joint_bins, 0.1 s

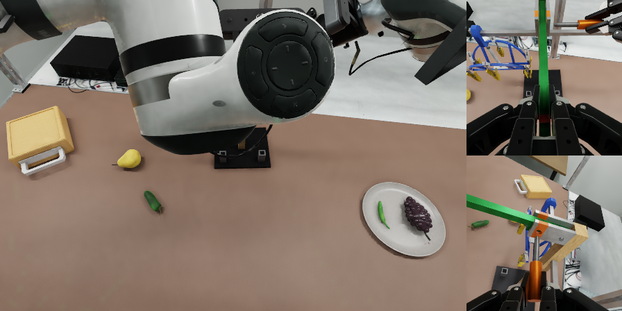R joints 17 33 10 -60 38 121 -98, 707 -60 482, 16 75 -65, 89 16 42, 17. L joints -42 19 -18 -78 53 111 -80, 553 8 497, 73 11 -67, 15 -99 1, 13. Camera 147 -15 839, 56 9 -82, 15 -99 0

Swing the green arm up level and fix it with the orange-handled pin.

128 128 128 128 128 128 128 0 128 128 128 128 128 128 128 0
